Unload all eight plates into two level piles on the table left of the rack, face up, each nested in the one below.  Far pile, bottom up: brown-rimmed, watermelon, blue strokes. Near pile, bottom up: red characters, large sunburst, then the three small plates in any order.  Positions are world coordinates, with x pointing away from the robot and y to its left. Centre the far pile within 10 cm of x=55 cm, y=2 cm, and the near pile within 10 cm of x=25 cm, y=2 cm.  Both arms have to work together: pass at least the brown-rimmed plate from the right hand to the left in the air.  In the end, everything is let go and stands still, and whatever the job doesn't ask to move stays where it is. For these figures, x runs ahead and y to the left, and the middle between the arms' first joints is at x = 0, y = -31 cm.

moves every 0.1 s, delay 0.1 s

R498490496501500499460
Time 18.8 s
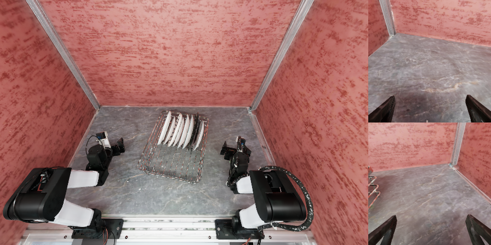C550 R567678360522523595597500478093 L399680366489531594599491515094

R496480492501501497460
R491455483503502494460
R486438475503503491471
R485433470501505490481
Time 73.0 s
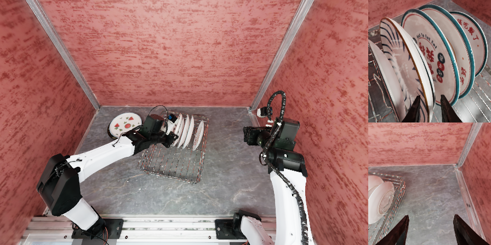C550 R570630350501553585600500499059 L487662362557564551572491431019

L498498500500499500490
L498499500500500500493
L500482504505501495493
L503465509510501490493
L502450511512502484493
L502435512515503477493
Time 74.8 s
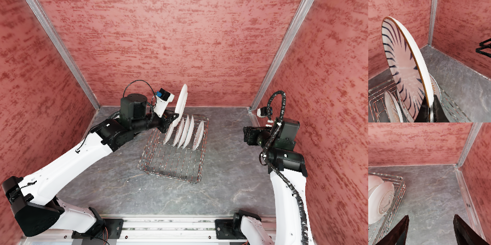C550 R570630350501553585600500499059 L490611354574535557563494422008

L423472512528504534493
L412490519526504542493
L411497517524507545493
L417498516523511546493
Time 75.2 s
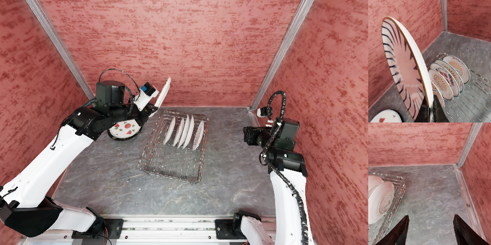C550 R570630350501553585600500499059 L469609359562547563561522424008

L428508518522514542493
L436518522521514539493
L444531525520514534493
L449540528520513530493
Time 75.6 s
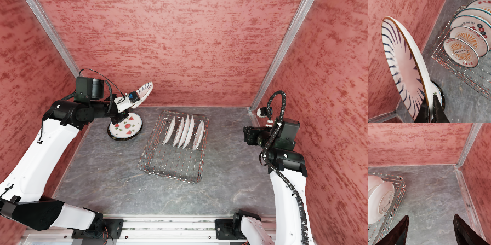C550 R570630350501553585600500499059 L440620366539565565537553424008

L450537533523512527493
L451525538527512525493
L450514544532511524493
L450511550533511524493
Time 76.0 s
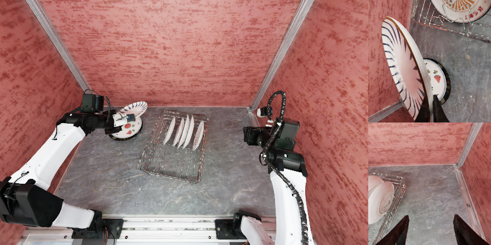C550 R570630350501553585600500499059 L422647370526576560515558420008

L450516551532510525493
L450521552530510525493
L459522546527508522493
L468518541526507518493
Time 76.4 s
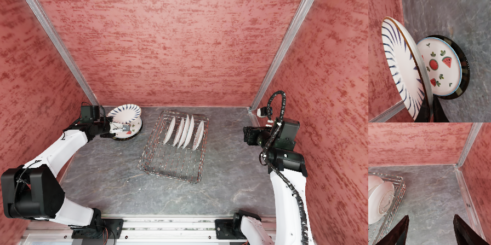C550 R570630350501553585600500499059 L406665379515573567495568427008

L482508535525506512493
L491501532524505508493
L495491529523504504493
L496486527522503503493
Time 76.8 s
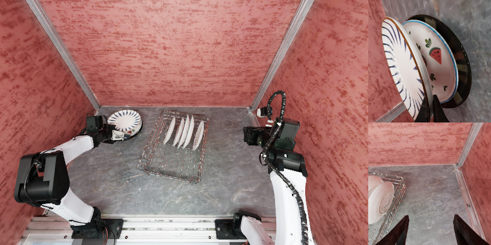C550 R570630350501553585600500499059 L400682383510571570484570431008

L497489519516501500493
L497495511510499498493
L497505500502497496493
L497514492496495494493
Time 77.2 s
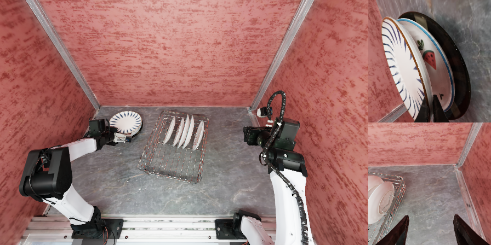C550 R570630350501553585600500499059 L400687384510569571483572433008

L497512492497496495493
L497511493497497496493
L497510493498497497493
L497510493497497497493
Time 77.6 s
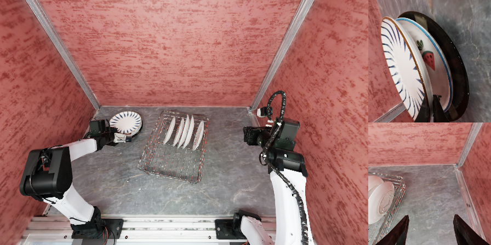C550 R570630350501553585600500499059 L400688384510570571486572432008

L497510493497497497493
L497510493498498497493
L497509494498498498493
L497510493498498498493
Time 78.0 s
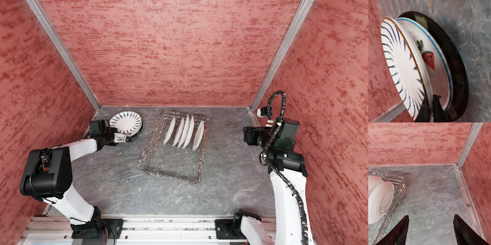C550 R570630350501553585600500499059 L400688384510569571487572432008

L497509494497498498493
L497509494497498498493
L497509494497498498493
L497509494497498498493
L497509494497498498493
L497509494498498498493
L497509494498498498493
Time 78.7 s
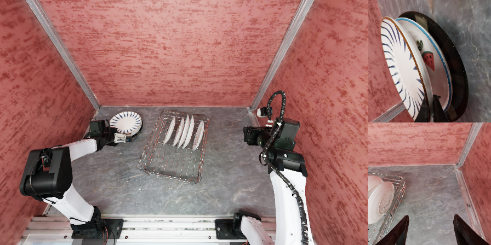C550 R570630350501553585600500499059 L400688384510569571488572432008

L497508494
L499505497
L499504498
L499503498
L499503498
L499504498
L499504498
L499504498
L499504498
L499504498
L502504496498501499514
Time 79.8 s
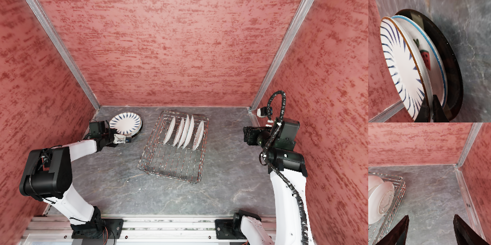C550 R570630350501553585600500499059 L400689383510570571489572431008

L504505495497502499509
L504504495497502499506
L505499498
L504497496
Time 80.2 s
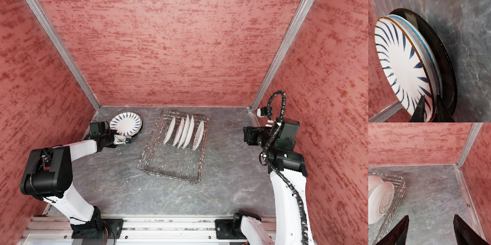C550 R570630350501553585600500499059 L400691382510571569490570429017

L504495493
L503493486500503499500
L503491479499503499500
L503481473499503498500
L506469474500503498500
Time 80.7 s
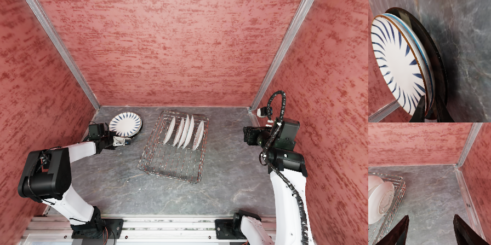C550 R570630350501553585600500499059 L399691379510572569491569428016

L519455473498500492500
L532448472494497486500
L552444471489492476500
L568440473485488468500
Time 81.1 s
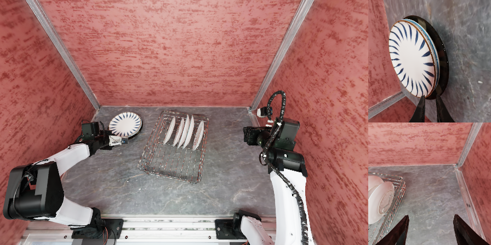C550 R570630350501553585600500499059 L401679373511571569499570428016

L578444471482484463500
L580453466479482461500
L583468461478481462500
L584477459478482463500
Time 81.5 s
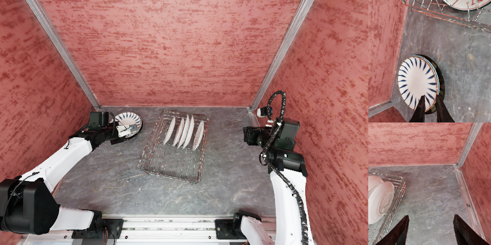C550 R570630350501553585600500499059 L425662368527573563529557423016

L585481459480482464500
L584478463482481465500
L584475467485479465500
L583471472487479465500
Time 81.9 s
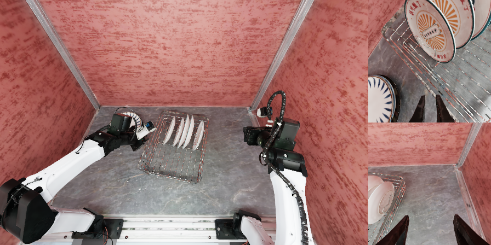C550 R570630350501553585600500499059 L451660358541574553552529419016

L579472481490479467500
L574476488491480469500
L560485505495483476500
L548490518498486482500
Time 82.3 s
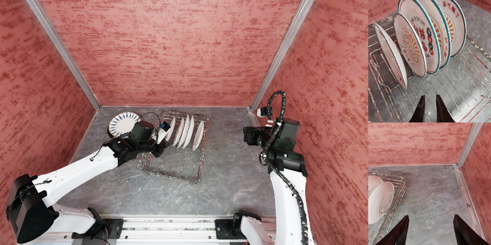C550 R570630350501553585600500499059 L480658347555567549570496428016

L531487524503490487500
L521483524506493491500
L513479515507496494500
L510478509507499495500
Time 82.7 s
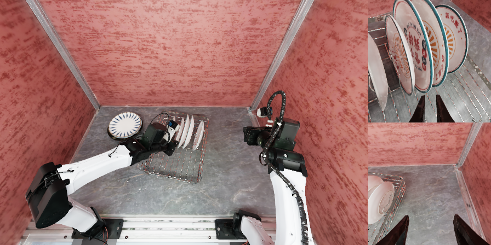C550 R570630350501553585600500499059 L489661352556564553576486437016

L507480505506500497500
L506482503506501498500
L505484502505501499500
L505484502505501499500
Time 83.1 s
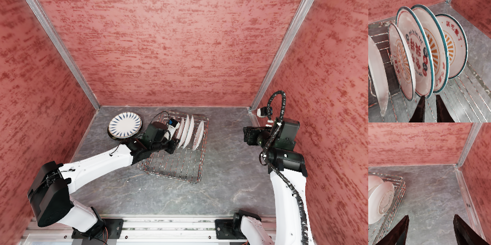C550 R570630350501553585600500499059 L490660354556562555577485438016

L505485501505501499500
L505485501505501499500
L505484501505501499500
L505485501505501499500
L505485501505501499500
L504485501505502499500
L504485501505502499500
L505486501505502499500
L505486500504502499500
L505486500504502499500
L505486499504502500500
L506486499504502500500
L505486499504502500500
L504486500504502500500
L504487500504502500500
L504487500504502500500
L505487499504502500500
L505487499504502500500
L505487499504502500500
L504487500504502500500
L504487500504502500500
L503488500504502500500
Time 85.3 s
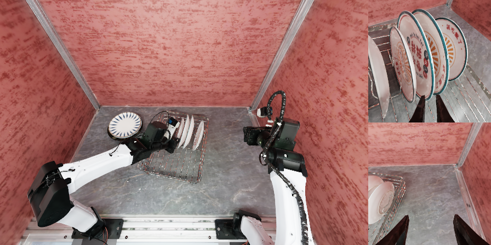C550 R570630350501553585600500499059 L490659354556561556577485438016

L503490500503502500500
L503490500503502500500
L503490499503502500500
L503490499503502500500
L503490499503502500500
L503490499503502500500
L503490499503502500500
L502491499503502500500
L502494499
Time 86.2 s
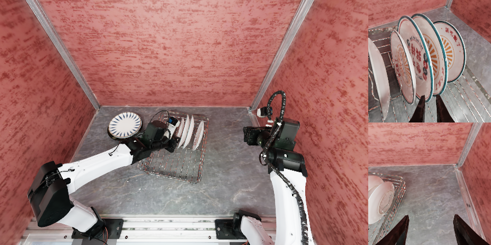C550 R570630350501553585600500499059 L490657355557560557577485438016

L501496498
L501496498
L504498501
L507501504501500500500
L512506509
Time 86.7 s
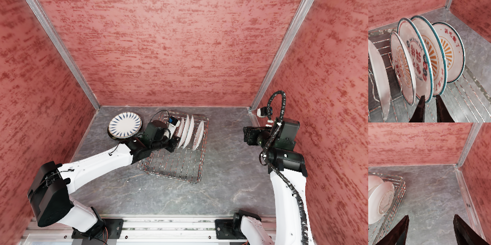C550 R570630350501553585600500499059 L491657355557559557577486437016

L516513514501500501500
L515516514
L514512512
L509504508
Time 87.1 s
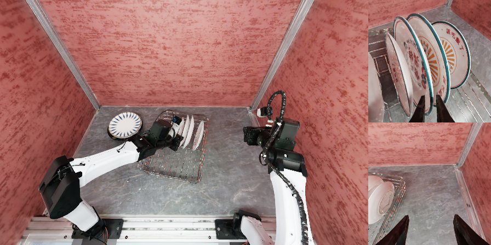C550 R570630350501553585600500499059 L494661358556561556577487437016

L507498505
L504496503
L503498502
L503499501
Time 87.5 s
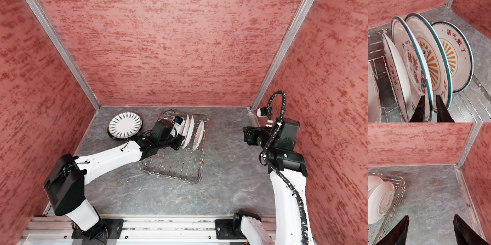C550 R570630350501553585600500499059 L496662359557560557577487437016

L502499501
L502499501
L502499501
L502499501
L502499501
L502500501
L502500501
hold
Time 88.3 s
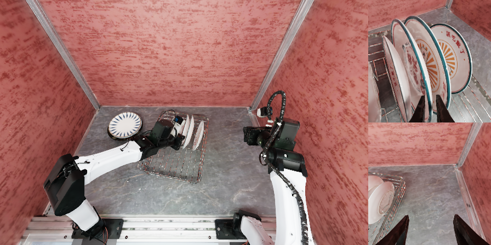C550 R570630350501553585600500499059 L496661360557559557577487437016

hold
hold
hold
hold
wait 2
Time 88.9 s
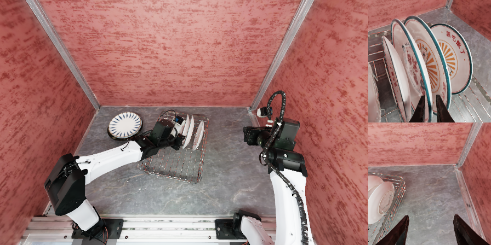C550 R570630350501553585600500499059 L496661360557559557577487437016

hold
hold
L499500500500500501484
L498499500500499500484
L498500499500500500495
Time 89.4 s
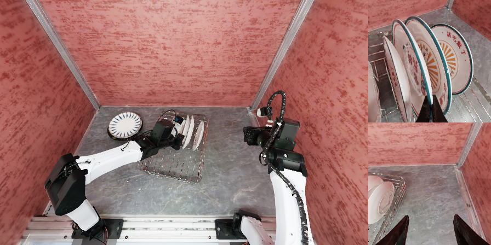C550 R570630350501553585600500499059 L496661360556559558577487438006

L499499499500500500495
L500486502503501496495
L502472505506501492495
L501456507507501486495
L502441507509502480495
L503426505509502479495
L505412502510502479495
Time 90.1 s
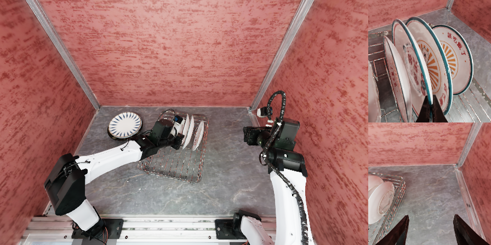C550 R570630350501553585600500499059 L496661360558559557577485438006

L508391495516503480495
L510372489522503481495
L506360477527504484495
L501358466530505488495
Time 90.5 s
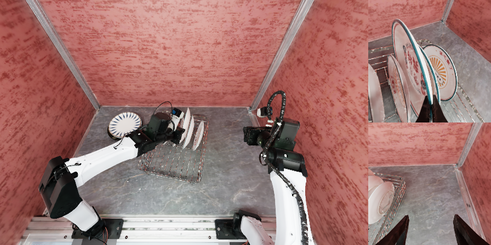C550 R570630350501553585600500499059 L498645360562551559575481437006

L491366459530504494495
L484375456528504498495
L465403461521499506495
L445429469515492514495
